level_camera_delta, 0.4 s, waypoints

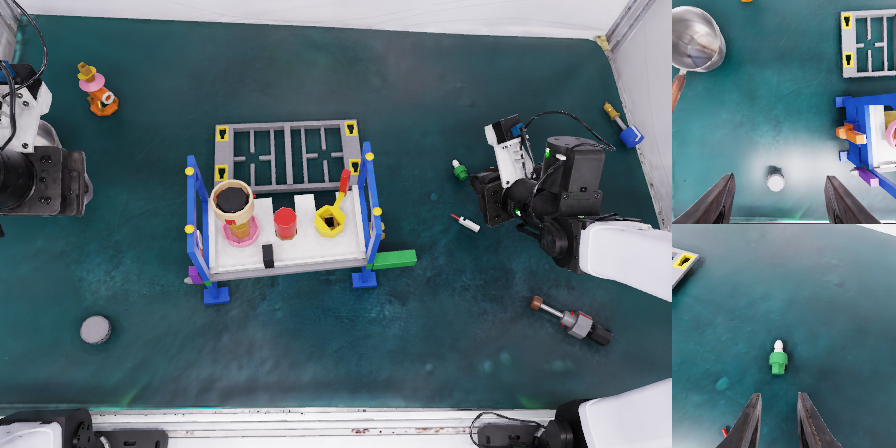R 265 663 415, -28 63 73, 93 -1 36, 28. L -294 502 283, 0 91 40, 100 -1 1, 61. Camera 724, 4 90 44, 100 -5 0

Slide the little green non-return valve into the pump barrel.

R501521498498499500499 L500500500500500500499
